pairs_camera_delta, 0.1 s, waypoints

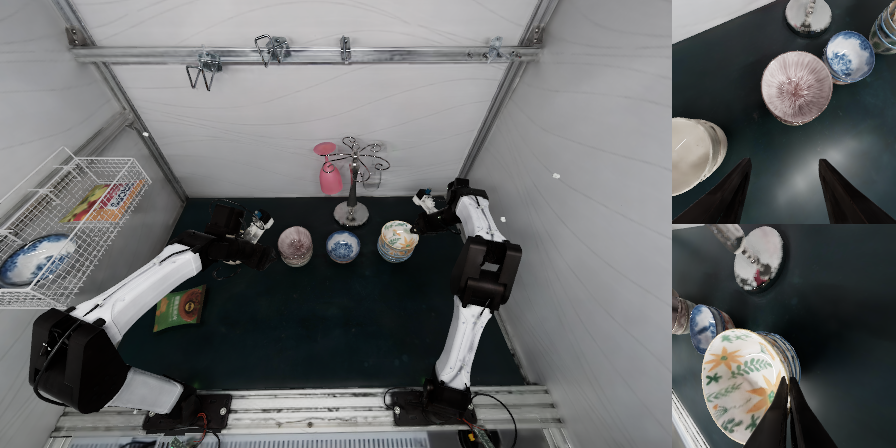R 265 22 878, -50 32 81, 85 -1 53, 4. L -211 85 765, 35 17 92, 85 36 -39, 70. Camera 798, 0 -64 -76

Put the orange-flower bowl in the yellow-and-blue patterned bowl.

R: position x=-3 y=+9 z=+5 rotation rx=-1.1 ry=-0.4 rz=-0.1 grip=-4 | L: position x=-8 y=-8 z=-5 rotation rx=+3.2 ry=-2.3 rz=+1.0 grip=+1
